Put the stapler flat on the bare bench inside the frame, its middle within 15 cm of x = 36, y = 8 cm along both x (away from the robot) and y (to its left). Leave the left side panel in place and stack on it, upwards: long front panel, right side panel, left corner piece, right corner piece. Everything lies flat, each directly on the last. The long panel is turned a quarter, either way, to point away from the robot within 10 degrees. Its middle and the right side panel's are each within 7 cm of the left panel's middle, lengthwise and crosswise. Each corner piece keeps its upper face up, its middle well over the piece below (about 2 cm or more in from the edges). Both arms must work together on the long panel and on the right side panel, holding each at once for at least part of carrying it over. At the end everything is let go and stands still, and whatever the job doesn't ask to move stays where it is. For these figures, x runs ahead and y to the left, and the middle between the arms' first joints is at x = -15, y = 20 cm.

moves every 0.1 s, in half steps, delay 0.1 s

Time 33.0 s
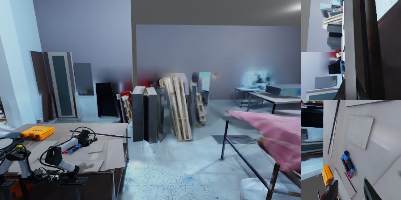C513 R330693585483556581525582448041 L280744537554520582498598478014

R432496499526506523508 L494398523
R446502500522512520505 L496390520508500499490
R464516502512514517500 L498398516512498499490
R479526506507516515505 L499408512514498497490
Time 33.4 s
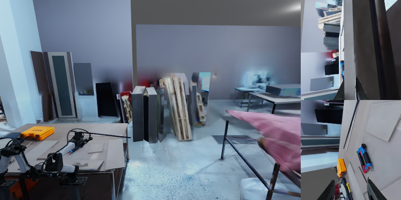C513 R318685584475537589519593467048 L279737540554525580496596473014

R487528511505516511505 L501414512515496495490
R489530511503516506500 L501418514515496493490
R495534510502514504500 L500418516515494493490
R501534510500514502500 L500420516515494492490
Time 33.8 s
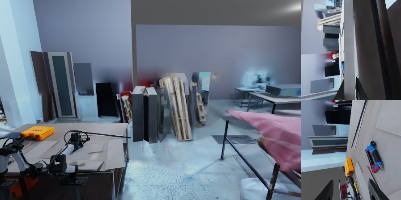C513 R312683585474527593512596476053 L279734540555526579494596472013

R503534508498512502500 L500420516515492492490
R499534508498510502500 L500422516515492492490
R499536510498510500500 L498422518515492492490
R497536510498510500500 L500424518515492490490
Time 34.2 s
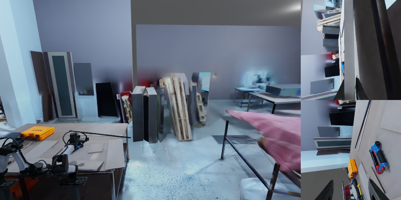C513 R309681586475521594509598480053 L279733539555527579493596472013

R501538508496510500500 L500426518515492490490
R507542509492510497500 L500426516515492490490
R511544509492508497500 L500426516515492490490
R511544509492506495500 L500430516515492490490
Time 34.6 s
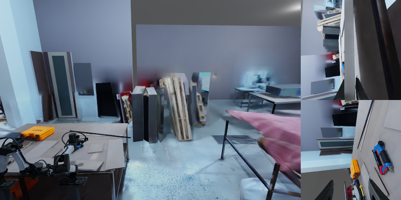C513 R308681586476518595507598483053 L279733539555527579492596473013

R509544507490506495500 L499438514511492489490
R509544507490506495500 L497452514507490489490
R510534505492506497500 L495472512505490492490
R506520505496504498500 L495488510502492496490
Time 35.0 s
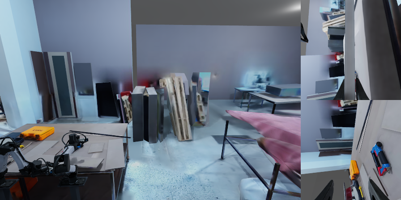C513 R309683586478520595508598481053 L279725540556521580496597478013

R504510502 L499498506
R502502502 L506500501
L510502497
L511502493
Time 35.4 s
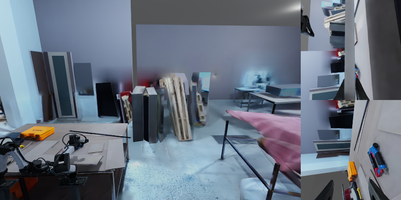C513 R309686587479522595508597479053 L278724542552519583497598479013

L511502493
L511502495
L508500497
L508500497
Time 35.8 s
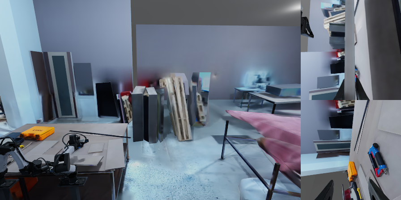C513 R309686587479522595508597479053 L278724541553520582497598479013

L506498499
hold
hold
hold
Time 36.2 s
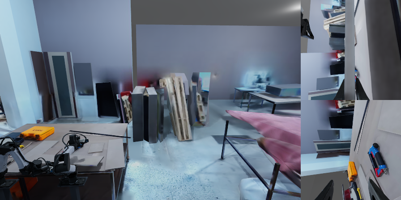C513 R309686587479522595508597479053 L279724541554520582497598479013

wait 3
L495500510500496500490
L494498519500494500490
L485492547500486500490
L476486574500480500490
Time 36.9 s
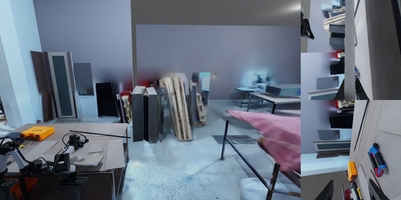C513 R309686587479522595508597479053 L279724542554520582497598479013

L477486562500482498490
L471482565500482498490
L469480567500482498490
L473476562500484496490
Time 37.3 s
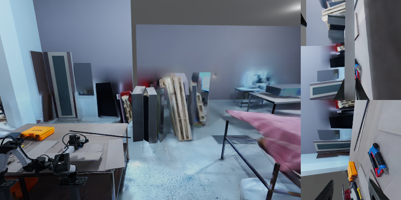C513 R309686587479522595508597479053 L275724553544521587497597478013

R496508498 L471472567503484494490
R494518495 L466470573503480494490
R492526495 L467472567503482494490
R485552488 L465474569502482496490
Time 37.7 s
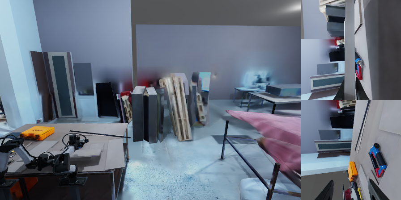C513 R309687587479521596508598480053 L270724565535521591500597477013

R477568486 L460478570502482496490
R480576484 L467480563502484498490
R483580488494504499500 L470482557502486498490
R485582492496504502500 L475484552502488498490
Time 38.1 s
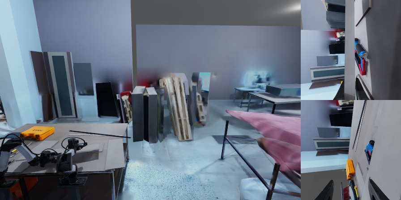C513 R305696585477520595510598482053 L263722576525521595503597478013

R483594492494504501500 L477488550502490500490
R491578493492506501500 L486492535502494502490
R492576501492506501500 L489496529500496504490
R493570513496506504500 L492502523500496504490
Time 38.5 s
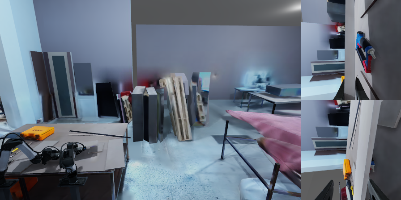C513 R301707585478518596510598483053 L258720584517520597507598479013

R489574531492504501500 L496504516
R490574537486502499500 L503502510
R493544529492500501500 L503502506
R491520531496500504495 L506504505
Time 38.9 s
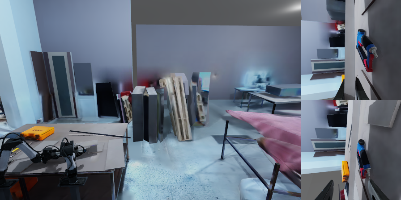C513 R299718589479522595511597480053 L258720586516520597507598479013

R490500537499500506495 L504506502
R488494541 L504506504
R486486539503498506500 L504506502
R489488533503498506500 L504506502
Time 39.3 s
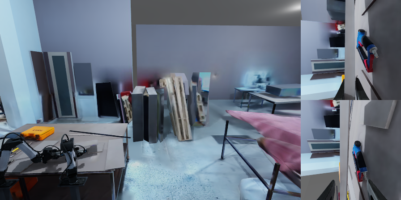C513 R299721593480524595511597478048 L258719586516520597507598479013

R489488531503498506500 L502508502
R489488529502498504500 L502508500
R489488529 L500508500
R491488529504498504500 L500506500
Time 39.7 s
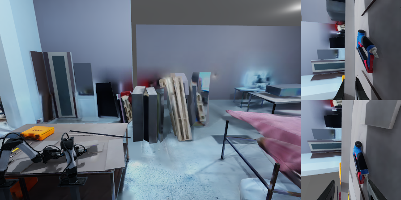C513 R298721597480524595511597478048 L258720586517520597506598479013

R494494523
R494492517502498504460
R492486515502498504460
R493484513504498504473
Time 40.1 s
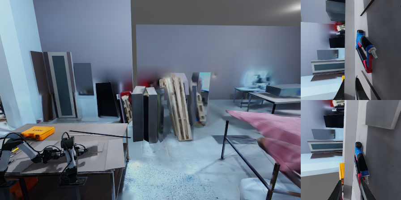C513 R298722598480524595510597478020 L258721586517520596505598479013

R495490512502498502487
R495492510502498500487
R495492510502498498487
R497496506
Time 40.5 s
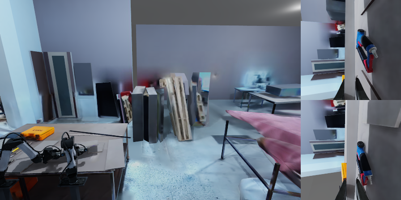C513 R297720599479523595508597479013 L258720586516520597506598479013

R500496504 L502500498
R500496504 L504500498
L504500498
L502500498
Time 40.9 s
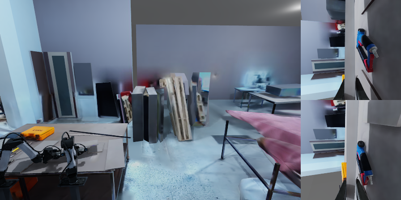C513 R297720600479523595508597479013 L258720587515520597506598479013

hold
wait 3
R489500511500496498490 L494500503500498502490
R478500522500492498490 L483500508500494502490
R460498540500484498490 L470500517500486502490
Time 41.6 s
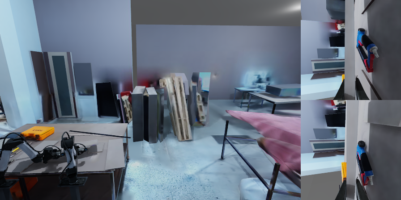C513 R296720601478522595508597479013 L257720587515520597506598479013

R446498551500478498490 L460498522500480502490
R447496549500478500490 L462498518500480502490
R445494549502476500490 L460496520502480502490
R440494550502476500490 L460494520502478502490
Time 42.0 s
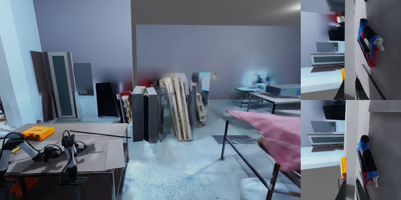C513 R288720609469523592511597480013 L251720592505520598509597480013

R441496548500476500490 L460496520500478504490
R439498548500476502490 L460496520500478502490
R435496549500474502490 L458496520502476502490
R437496548500476502490 L460496518502478504490
